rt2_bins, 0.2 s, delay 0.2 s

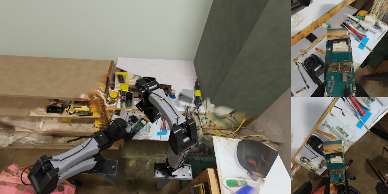R 248 -52 219, -1 0 -100, -73 -69 1, 92. L 197 25 143, 54 -54 -64, -72 -69 -2, 48. Camera -174 -40 1029, 56 1 -83, 6 -100 3

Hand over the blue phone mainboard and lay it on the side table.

0 128 128 128 128 128 128 0 128 128 125 129 129 128 152
